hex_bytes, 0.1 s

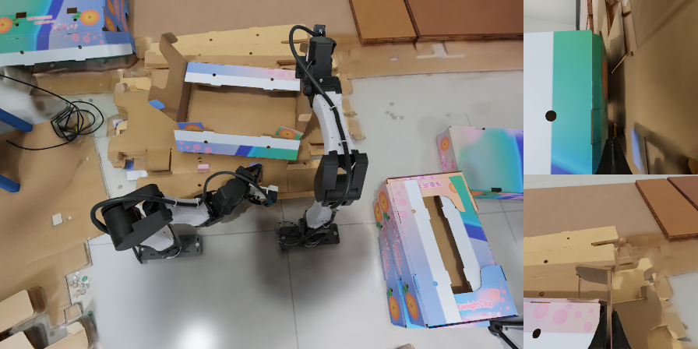R 173 729 670, 5 52 85, 100 -1 -5, 3. L 15 896 373, 54 29 79, -5 95 -32, 0. Camera 1017, 3 93 36, 100 -3 0

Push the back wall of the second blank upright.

800800800800800800FFF7F8803807800800800FFF
